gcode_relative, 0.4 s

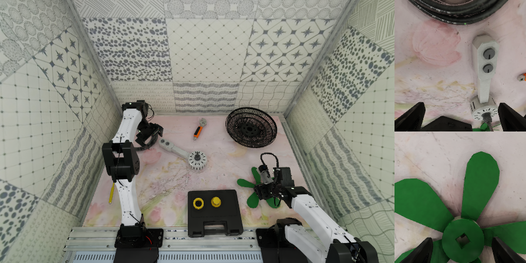R 213 -268 36, 45 17 -88, 34 -94 0, 71. L 424 285 134, 2 -21 -98, 77 -63 15, 91. Camera -109 61 875, 63 -1 -78, 0 -100 1

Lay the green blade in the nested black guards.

T1 G91 G1 X1.6 Y1.1 Z-3.9 A0.0 B0.0 C0.0 S71.3
T2 G91 G1 X0.0 Y0.0 Z0.0 A0.0 B0.0 C0.0 S92.0
